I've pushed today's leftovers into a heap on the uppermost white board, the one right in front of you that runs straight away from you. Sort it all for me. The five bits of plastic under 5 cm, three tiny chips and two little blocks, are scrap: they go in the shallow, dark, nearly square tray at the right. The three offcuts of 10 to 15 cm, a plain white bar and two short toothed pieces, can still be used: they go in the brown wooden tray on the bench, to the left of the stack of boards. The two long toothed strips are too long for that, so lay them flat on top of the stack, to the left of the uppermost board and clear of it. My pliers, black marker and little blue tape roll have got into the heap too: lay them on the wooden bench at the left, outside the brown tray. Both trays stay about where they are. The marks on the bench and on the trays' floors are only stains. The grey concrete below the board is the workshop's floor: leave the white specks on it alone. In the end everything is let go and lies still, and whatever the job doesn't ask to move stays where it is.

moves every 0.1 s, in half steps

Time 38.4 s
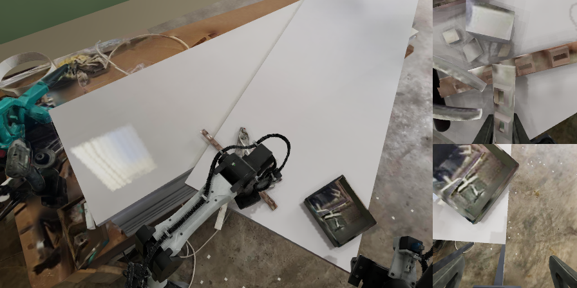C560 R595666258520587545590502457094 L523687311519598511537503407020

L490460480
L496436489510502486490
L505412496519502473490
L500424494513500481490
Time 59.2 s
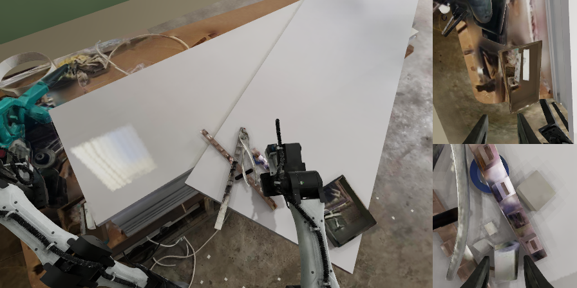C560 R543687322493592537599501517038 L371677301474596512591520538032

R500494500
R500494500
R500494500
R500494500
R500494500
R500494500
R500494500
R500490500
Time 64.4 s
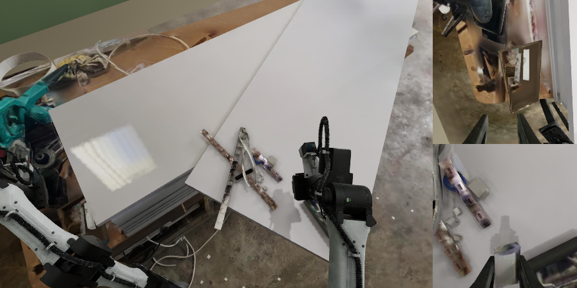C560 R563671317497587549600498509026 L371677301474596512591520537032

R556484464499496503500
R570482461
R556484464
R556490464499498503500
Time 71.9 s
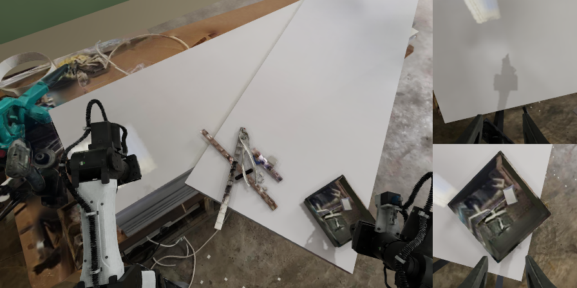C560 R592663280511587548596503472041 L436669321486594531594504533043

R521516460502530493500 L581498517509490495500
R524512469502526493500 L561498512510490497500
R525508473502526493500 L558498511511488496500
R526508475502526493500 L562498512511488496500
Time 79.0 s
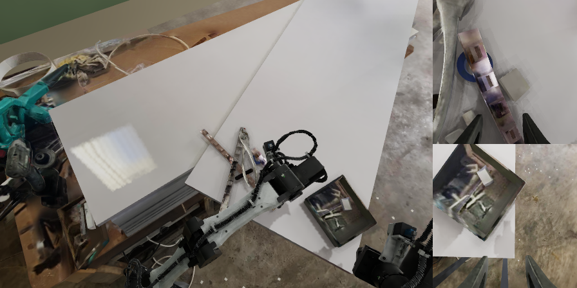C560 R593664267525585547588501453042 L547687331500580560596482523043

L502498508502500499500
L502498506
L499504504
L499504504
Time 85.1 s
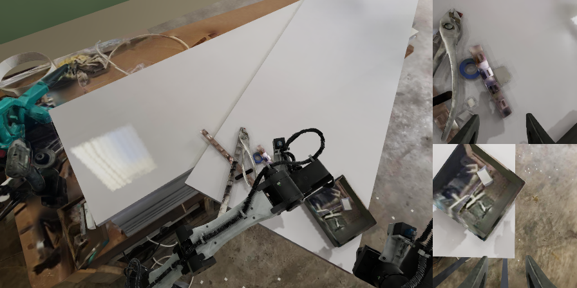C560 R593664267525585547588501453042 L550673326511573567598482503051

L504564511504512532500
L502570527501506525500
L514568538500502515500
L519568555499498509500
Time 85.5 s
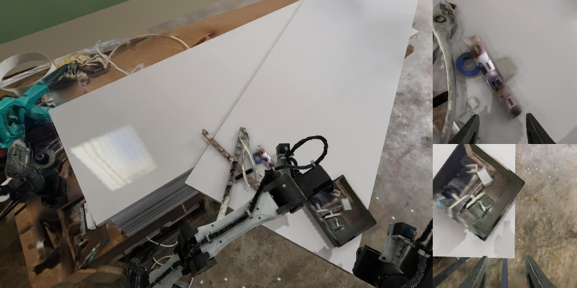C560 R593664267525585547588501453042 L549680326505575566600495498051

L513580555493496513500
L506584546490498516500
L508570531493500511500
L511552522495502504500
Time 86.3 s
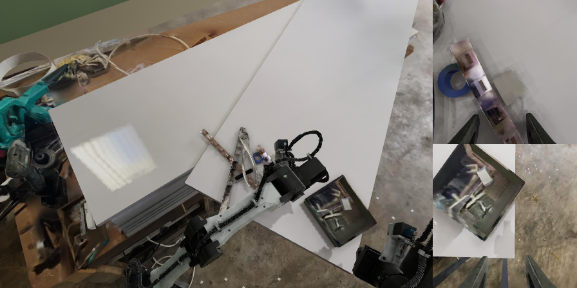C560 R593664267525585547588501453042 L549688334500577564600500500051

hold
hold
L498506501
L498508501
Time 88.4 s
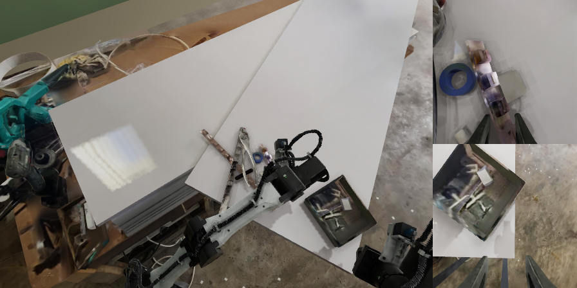C560 R593664267525585547588501453042 L549687334501576565600499500024

L498508501498500501486
L497512497497500503488
L497516497497500503490
L494518495495500506492
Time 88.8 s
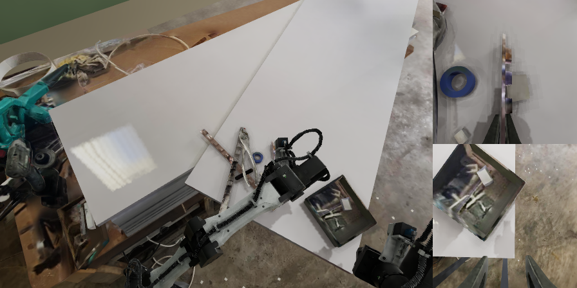C560 R593664267525585547588501453042 L550686334502576565600498500006

L494518495495500506495
L494518495495500506495
L494518495495500506495
L495502497499502503514
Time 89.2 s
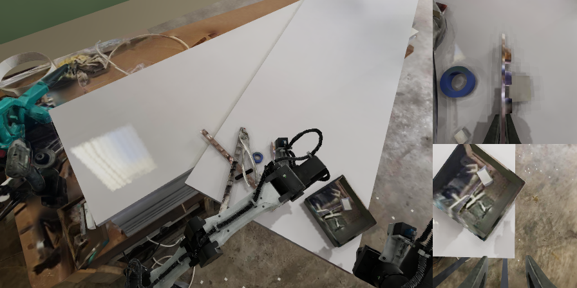C560 R593664267525585547588501453042 L550686334502576565600498500006

L495486497502502499495
L495456497510506493494
L497422497522508483495
L499416496520508485495
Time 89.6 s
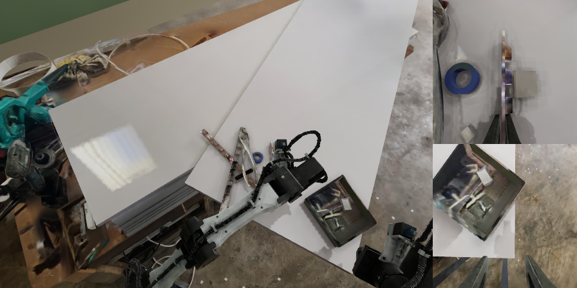C560 R593664267525585547588501453042 L548687333502576565600500498006

L509410501519508486495
L517406507520506483514
L513412507517504486495
L507428502517502486494
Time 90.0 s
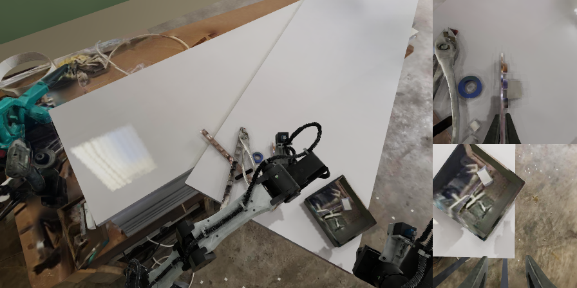C560 R593664267525585547588501453042 L549673333510570570599491495003

L505434503516502484495
L503468503512500490500
L500500500500500500500
L500500500500500500500
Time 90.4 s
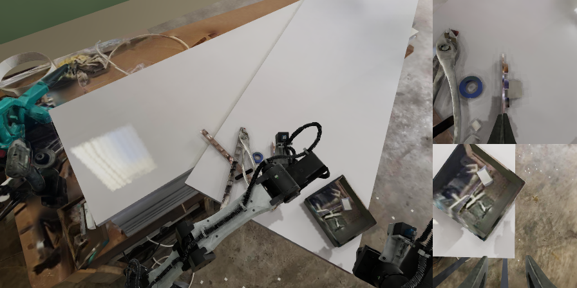C560 R593664267525585547588501453042 L548675333509571570600493494000

L502494499
L506492498
L506492498
L508492498
L506494500
L503498501501500497500
L501500502500500500500
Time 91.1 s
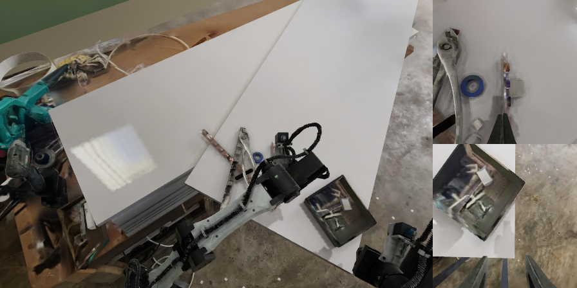C560 R593664267525585547588501453042 L548675333508572569600494494000

hold
L503496501
L503494501
L505494503
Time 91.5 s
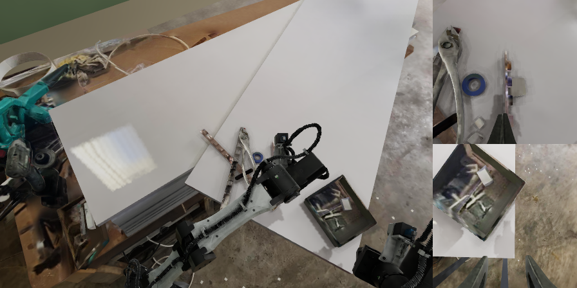C560 R593664267525585547588501453042 L547675333508572569600495494000

L505494503
L505494503
L506494505
L506494505
L506494505
L506494505
L506494505
L505494503
L505494503
L506494505
L511500488499500496530
L517508474495502497530
L519528486490502501520
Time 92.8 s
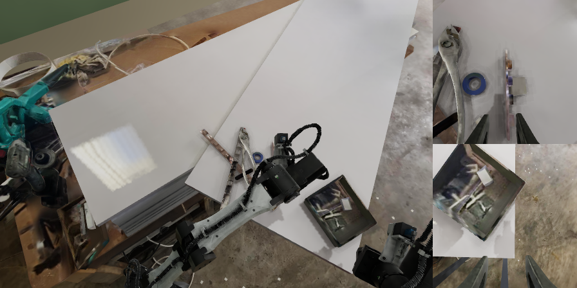C560 R593664267525585547588501453042 L547676332507573568600496494029

L517544501485500500500
L518550509485500500500
L516554512488500502500
L513544515490500501500
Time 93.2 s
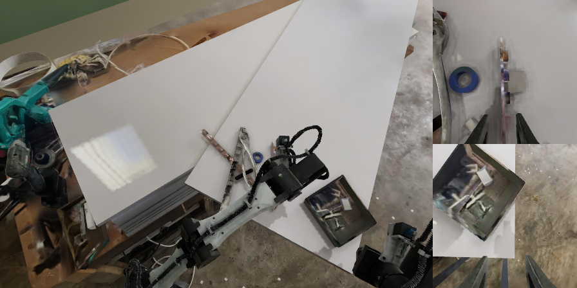C560 R593664267525585547588501453042 L549682332507577563600497493029

L510534518493498498500
L512532517
L513528515
L514526512497500499500
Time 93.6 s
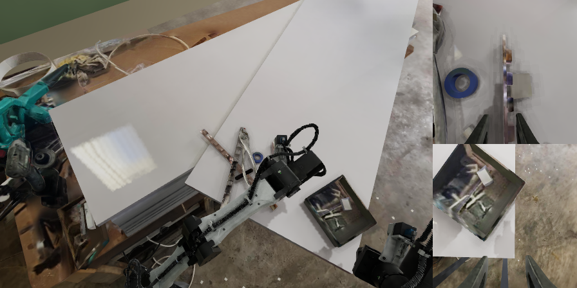C560 R593664267525585547588501453042 L549685334506579561600498494029

L512524511496500501500
L507522510497500503500
L507512508498498501500
L504502505502498499500
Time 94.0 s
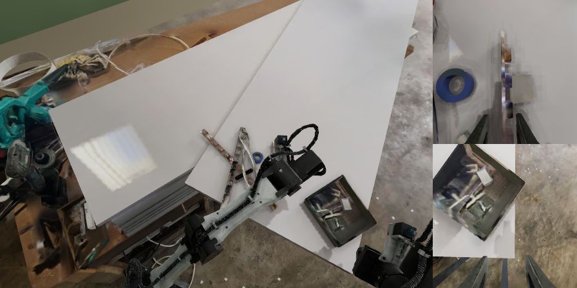C560 R593664267525585547588501453042 L549687334505580560600498494029

L506498505
L506500505
L506502505
L506500505
L506500505
L506500505
L506500505
L506500505
L506500505
L506500505
L506500505
L506500505
L506500505
L506500505501498497493
L506500505501498497493
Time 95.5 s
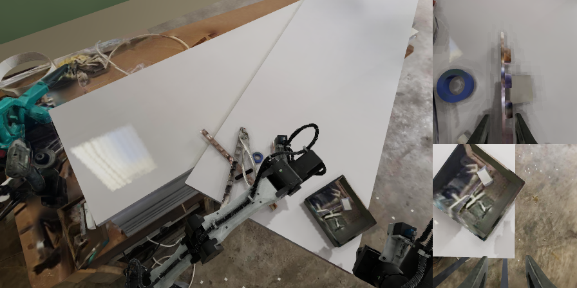C560 R593664267525585547588501453042 L549687335505580560600498494025

L506500505503498497486
L506502505501498497486
L506504505501498497489
L506502505501498497492
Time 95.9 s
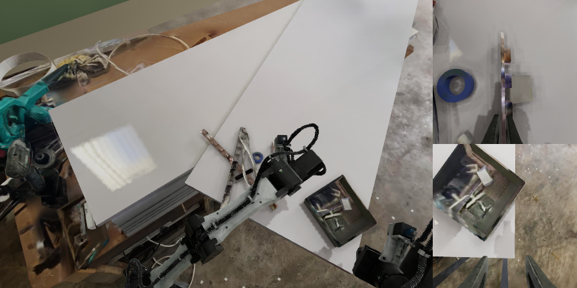C560 R593664267525585547588501453042 L549687335505580560600498494007

L506502505501498497494
L506502505501498497495
L506502505501498497495
L506502505501498497495
L509488503506498494514
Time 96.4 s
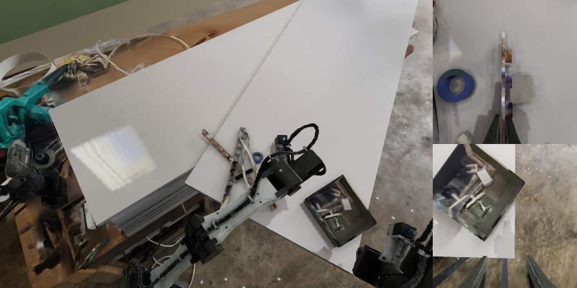C560 R593664267525585547588501453042 L549687335505580560600498494006

L512474505512498490495
L514458504516500484494
L514442504523502478495
L510412505527502473495
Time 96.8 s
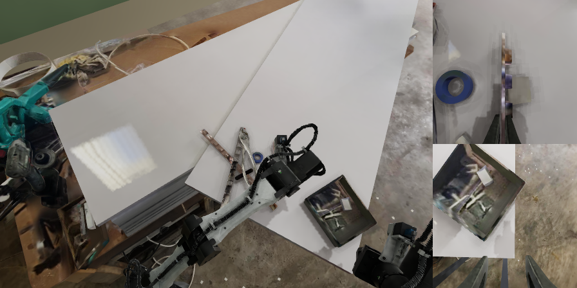C560 R593664267525585547588501453042 L550686335507578562600495494006

L511378507530502470495
L509390508526502477514
L504414505519502488495
L501404502520502485494
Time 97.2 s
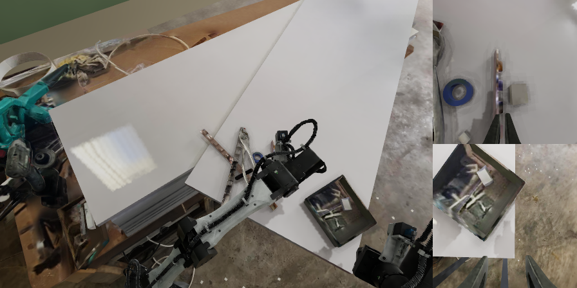C560 R593664267525585547588501453042 L551677336514573567599487493003

L500394500523504480495
L495430497515504489500
L500500500500500500500
L500500500
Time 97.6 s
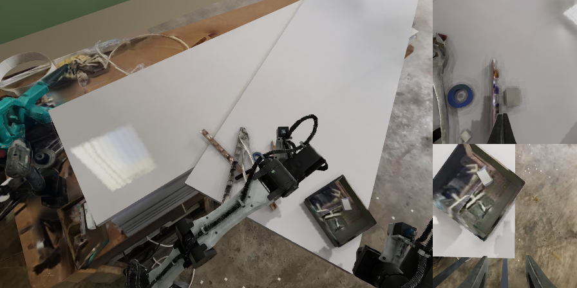C560 R593664267525585547588501453042 L551673336517571569599485492000

hold
L505498494
L505500496
L505500496
L505500496
L511524496501498502500
L520566498498494507500
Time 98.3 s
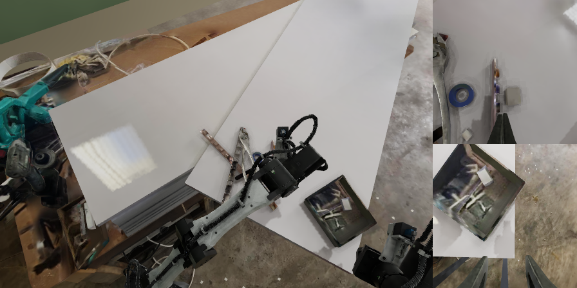C560 R593664267525585547588501453042 L551675336515572568599486492000

L523588499499490509500
L521562502503490501500
L524528503507494496500
L521506502508496493500
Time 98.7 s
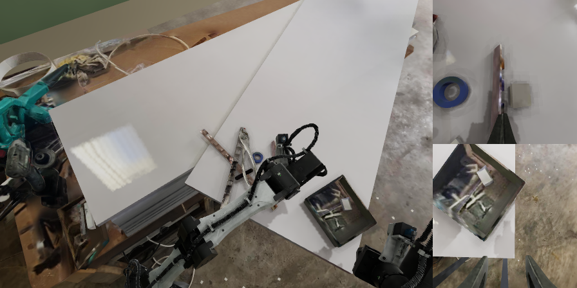C560 R593664267525585547588501453042 L552684336511574567599490495000

L511504503505496496500
L509502501505496496500
L508502500506496498500
L508502500506496498500
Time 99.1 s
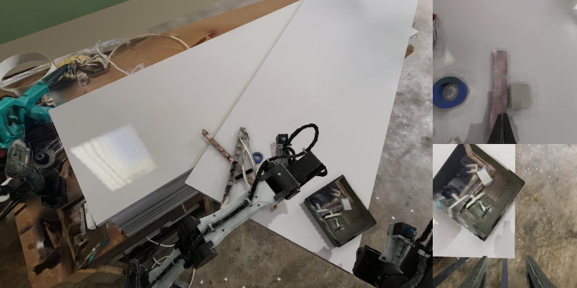C560 R593664267525585547588501453042 L552684336511573567599489495000

L508502500506496498500
L508502500
L510502499
L510502499
L510502499
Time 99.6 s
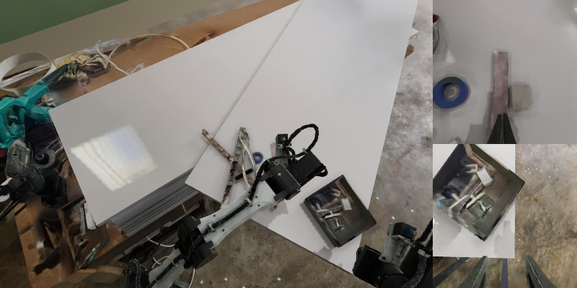C560 R593664267525585547588501453042 L552684337510573568599489496000

L510504499
L510504499
L510504499
L508502500
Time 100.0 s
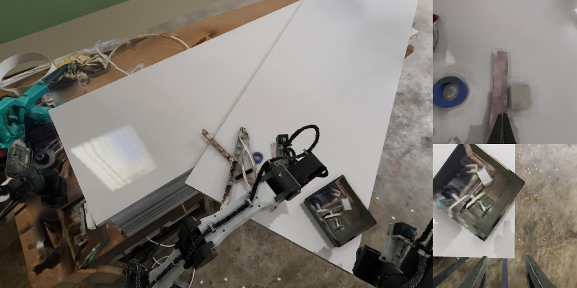C560 R593664267525585547588501453042 L552684336510572568599489497000

L508502500
L508502500
L508502500501500497540
L506504500501500497540
L504504501500500500526
L503504501
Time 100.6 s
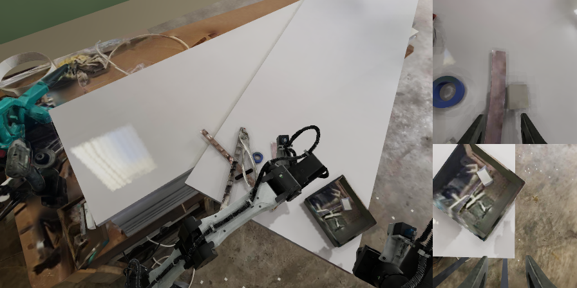C560 R593664267525585547588501453042 L553684336510572568599489497039

hold
hold
L498494494499500504500
L494494489499502509500
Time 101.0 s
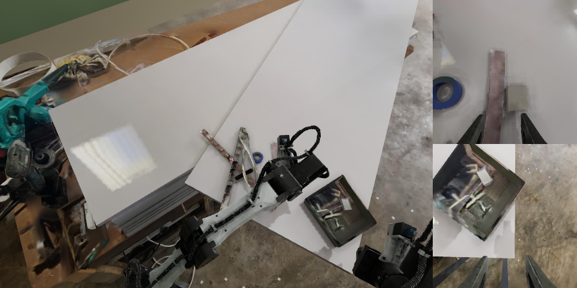C560 R593664267525585547588501453042 L554684337510572569599489497039

L488496481495502516500
L480504475493502525500
L474502485495502523500
L467504494497502518500
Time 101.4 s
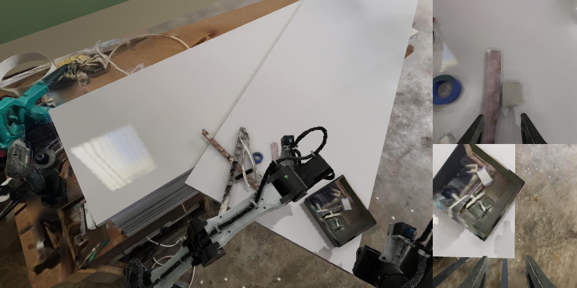C560 R593664267525585547588501453042 L555683335508572568600493496039

L467508502498502513500
L473510506497502509500
L482484508
L486490502
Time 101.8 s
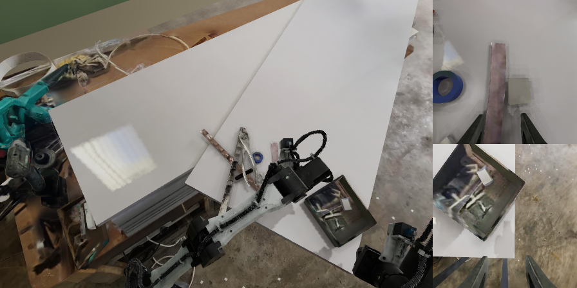C560 R593664267525585547588501453042 L553687335504573568600498496039

L487496500497502503500
L487500498
L489506497495502506500
L488508495495502506500
L489508497495502506500
L487508498495502506500
L487508500495502506500
L487508500495502506500
L487508500495502506500
L487508498495502506500
L487508498495502506500
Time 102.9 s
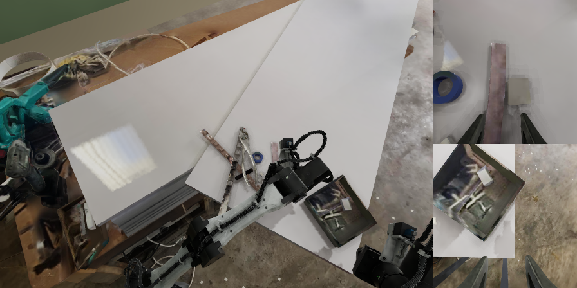C560 R593664267525585547588501453042 L553687335504573568600498496039

L489508497495502506500
L488508495495502504500
L488508495495502504500
L490508495493502504500
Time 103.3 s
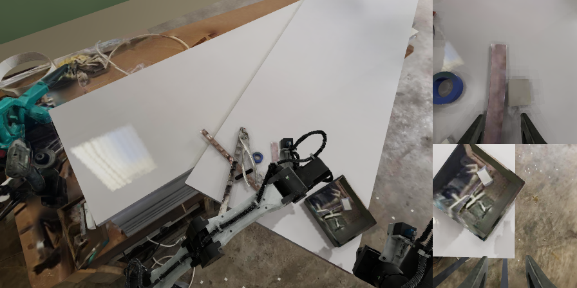C560 R593664267525585547588501453042 L553687335504573568600498496040

L490508495493502504500
L490506495493502504500
L490506495494502506500
L490506495494502506500
L490506495493502504493
L490506495493502504493
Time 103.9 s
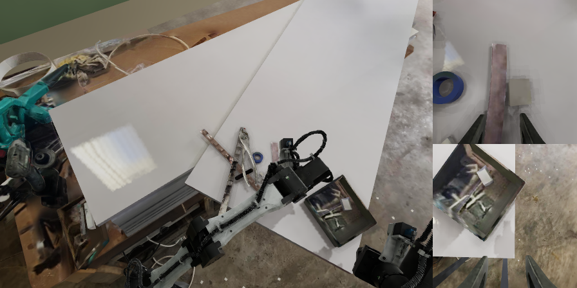C560 R593664267525585547588501453042 L553687335504573568600498496036

L490508495493502504486
L490506495495502504486
L492506494495502504486
L490508495493502504487
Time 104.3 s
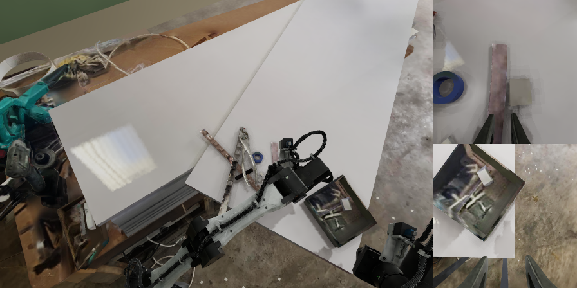C560 R593664267525585547588501453042 L553687335504573568600498497016

L490506495493502504489
L490506495495502504492
L492506494495502504495
L492506494495502504500
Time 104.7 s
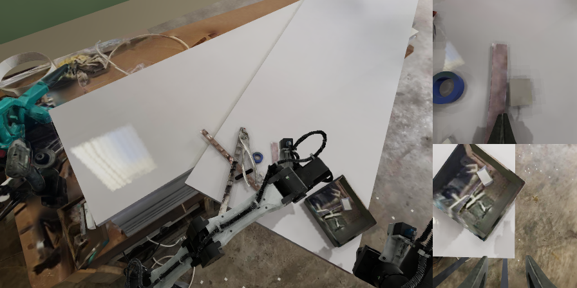C560 R593664267525585547588501453042 L553687335503573568600499497000

L492506496495502504500
L491506497495502504500
L491506497495502504500
L494488500499504498500
L499468503506504492500
L499434503516506484500
L497400503524508478500
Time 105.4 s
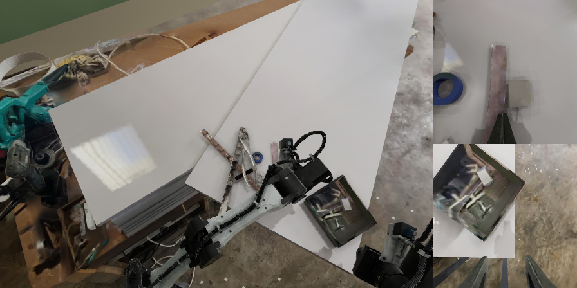C560 R593664267525585547588501453042 L553687336505572570600497496000

L495398504520506483500
L495400506515504489500
L495406506513504489500
L488430502510504497500
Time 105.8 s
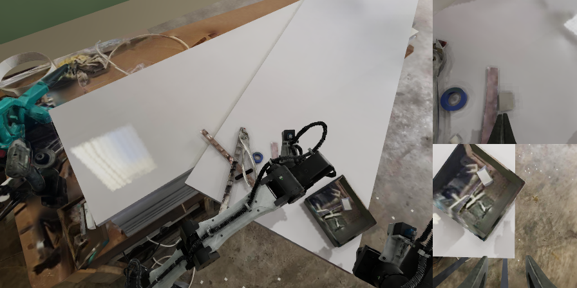C560 R593664267525585547588501453042 L555672337514564576599486494000

L481480493500506506500
L480490490496508508500
L482492491495506506500
L485484492497506503500
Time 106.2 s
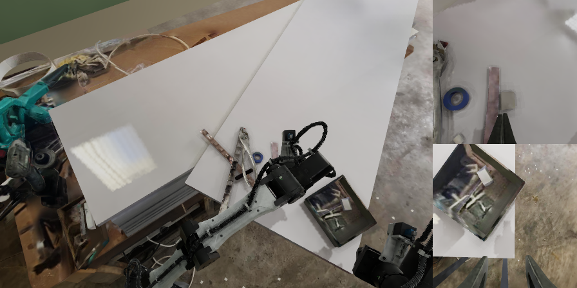C560 R593664267525585547588501453042 L554673336513565575599488493000

L485478492498506501500
L487478492498506501500
L487478492498506501500
L488478489498506501500
L488478489498506501500
L487478492498506501500
L487478492
L487478492
L489478491498506501500
L487478492
L487478492
L468478493494506502540
L451480497489506504540
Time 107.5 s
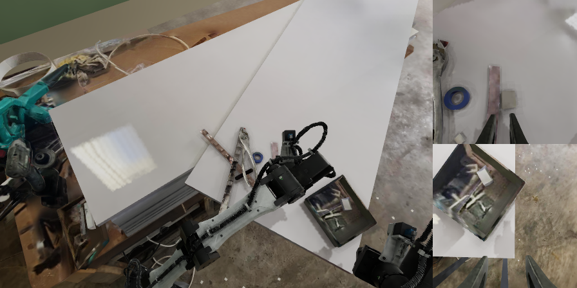C560 R593664267525585547588501453042 L554674336512566574599490493027

L424476497483506505526
L398464501478504505500
L398454496480504504500
L410476501477504507500
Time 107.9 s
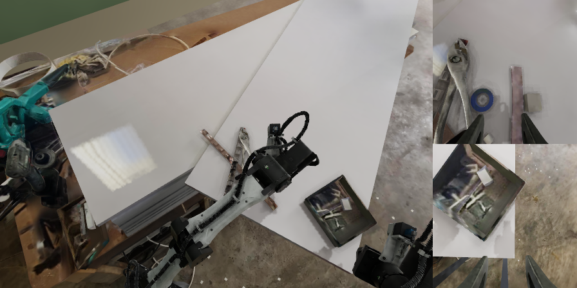C560 R593664267525585547588501453042 L542673339508573568600492496041

L423508503473506513500
L450536514474508512500
L470554524480506510500
L491564526484508509500
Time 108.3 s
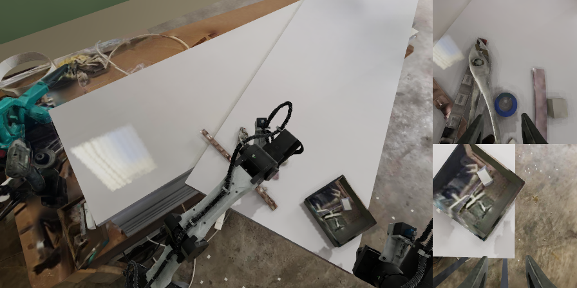C560 R593664267525585547588501453042 L534676343505578562600496497041

L498570521482508510500
L503560522483506507500
L500544519487504506500
L497536516489504504500
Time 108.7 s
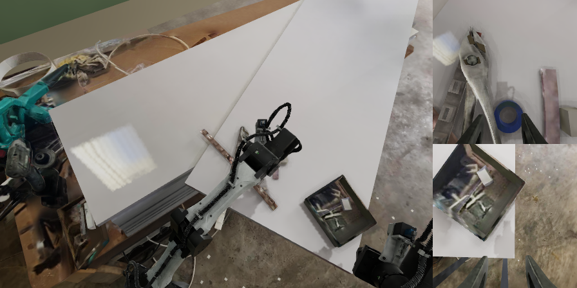C560 R593664267525585547588501453042 L535683346503581559600499496041

L493538513489504506500
L491542511489504506500
L492546515489502506500
L492550515489502506500
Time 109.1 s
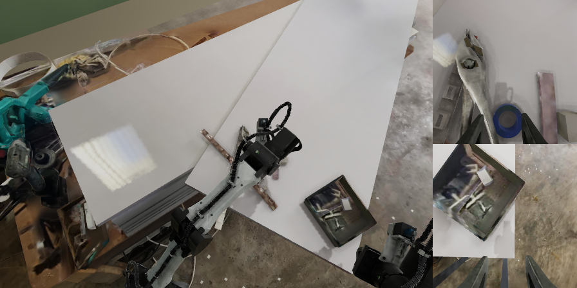C560 R593664267525585547588501453042 L536683347504580560600498496041

L490550503488502508500
L492550496487502511500
L486550490485502513500
L483548486483502514500
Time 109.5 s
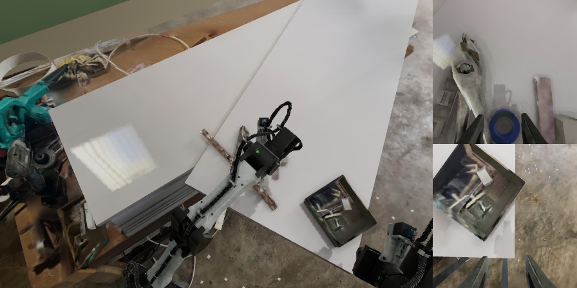C560 R593664267525585547588501453042 L538683349505579562600496496041

L483548486483502514500
L483548486483502514500
L483548486483502514500
L483548486483502514500
L483548486483502514500
L483548486483502514500
L483546486483502514500
L483544486483502514500
L483546486483502514500
L483546486483502514500
L483544486483502514500
L483544486483502514500
L483546486483502514500
L483546486483502514500
L483546486483502514500
L483546486483502514500
L500500500500500500500
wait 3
L494512495495500504500
L491520492492500507500
L489526491490500507500
L489530491488502510500
L486536490487502511500
L485540486485502511500
L483546485483502514500
L483548485481502514500
L481548485481502514500
L483548485481502514500
L483548485481502514500
L483548485481502514500
L483548485481502514500
L483548485481502514500
L483548485481502514500
L483548485481502514500
L483548485481502514500
L483548485481502514500
L483548485481502514500
L483548485481502514500
L483548485481502514500
L500500500500500500500
hold
hold
L497504499
L496482493502502499500
L493460490505502496500
L495428472510502493500
L498394454515502489500
